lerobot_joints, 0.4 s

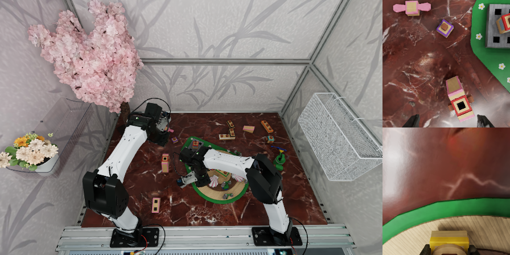R joints 55 121 92 -63 0 -54, 229 17 33, -1 -2 -100, 95 32 -1, 31. L joints -15 93 90 -62 2 10, 373 202 200, 40 -14 -90, -41 -91 -4, 49. Camera -128 68 882, 64 -1 -77, -1 -100 0
{"right_j1.pos": 54.6, "right_j2.pos": 120.5, "right_j3.pos": 92.3, "right_j4.pos": -63.0, "right_j5.pos": 0.4, "right_j6.pos": -54.2, "right_grip.pos": 33, "left_j1.pos": -14.9, "left_j2.pos": 93.0, "left_j3.pos": 90.1, "left_j4.pos": -61.8, "left_j5.pos": 1.9, "left_j6.pos": 10.2, "left_grip.pos": 53}

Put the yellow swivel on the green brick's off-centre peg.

{"right_j1.pos": 46.4, "right_j2.pos": 110.0, "right_j3.pos": 95.3, "right_j4.pos": -74.7, "right_j5.pos": 0.3, "right_j6.pos": -46.0, "right_grip.pos": 0, "left_j1.pos": -14.9, "left_j2.pos": 93.0, "left_j3.pos": 90.1, "left_j4.pos": -61.8, "left_j5.pos": 1.9, "left_j6.pos": 10.2, "left_grip.pos": 54}
